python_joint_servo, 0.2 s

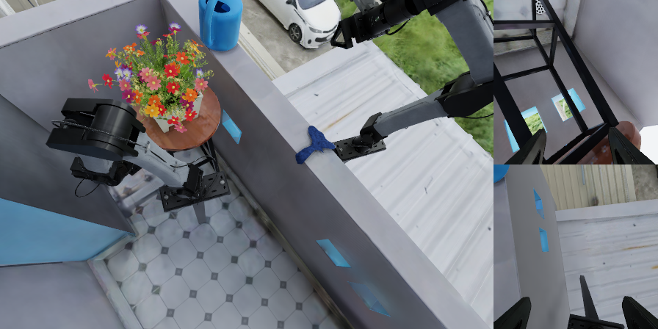R joints 34 75 97 -86 11 20, 234 -187 303, 46 8 -89, 19 -98 1, 89. L joints 65 115 35 -9 51 -49, 218 465 -55, 70 -32 -63, 70 49 52, 62. Camera -194 317 777, 28 -23 -93, -31 -94 14
right.servo_j([0.597, 1.316, 1.690, -1.502, 0.189, 0.356])
right.gripper.move(0.089)
left.servo_j([1.127, 2.007, 0.603, -0.152, 0.885, -0.851])
left.gripper.move(0.062)

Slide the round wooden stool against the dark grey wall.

right.servo_j([0.600, 1.318, 1.686, -1.501, 0.185, 0.353])
right.gripper.move(0.090)
left.servo_j([1.140, 2.080, 0.489, -0.067, 0.829, -1.011])
left.gripper.move(0.063)
